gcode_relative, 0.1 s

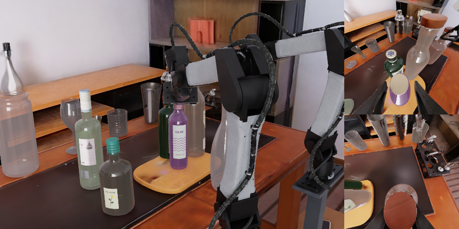R 388 -303 206, 69 -13 -71, -18 -98 0, 31. L 387 -2 243, 61 -61 -51, -70 -71 1, 53. Camera -349 820 594, 64 -69 -34, -73 -68 -1

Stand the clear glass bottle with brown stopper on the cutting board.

T1 G91 G1 X1.0 Y-0.2 Z1.3 A-0.2 B-0.5 C0.0 S0.0
T2 G91 G1 X-6.6 Y6.8 Z2.3 A0.0 B-0.1 C1.1 S53.9
